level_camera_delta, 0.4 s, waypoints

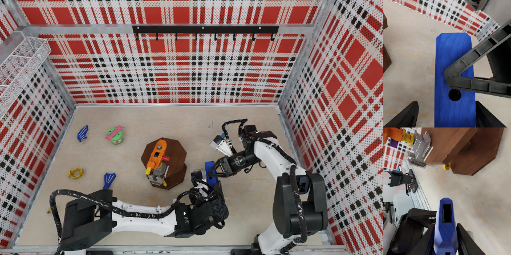R 79 720 381, -81 58 -10, 46 72 52, 27. L 75 747 348, 29 37 88, 89 -45 -11, 64. Camera 876, 0 77 64, 100 -1 0

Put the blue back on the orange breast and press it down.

R500500500500500500473 L506492500500501496501
